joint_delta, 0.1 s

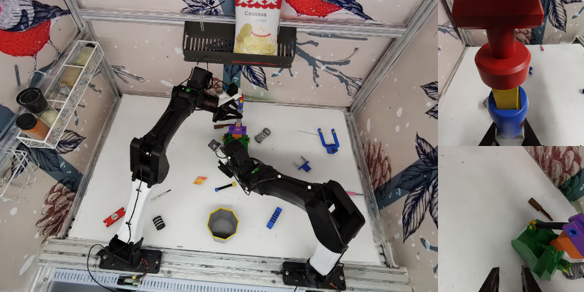R joints 46 104 64 1 14 -20, 377 13 116, 69 36 -63, 68 -61 40, 20. L joints -19 142 142 -51 62 48, 488 -24 231, -1 -92 -38, -100 2 -1, 18. Camera -92 14 935, 53 3 -85, 8 -100 1

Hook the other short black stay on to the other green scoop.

R504521572320466403501 L500500500500500500487
